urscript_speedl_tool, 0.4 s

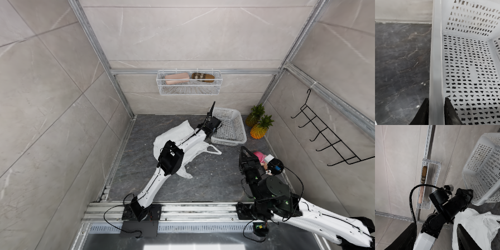R 260 501 260, -8 0 100, 24 97 2, 52. L 168 686 551, 20 68 71, 98 -16 -13, 17. Camera 802, 0 76 65, 100 0 0

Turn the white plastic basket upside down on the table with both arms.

speedl(in_tool([0.000, 0.000, 0.000, 0.00, 0.00, 0.00]), a=5) # right
rq_move(116) # right
speedl(in_tool([-0.025, 0.099, -0.262, -0.08, -0.09, -0.40]), a=5) # left
rq_move(255) # left
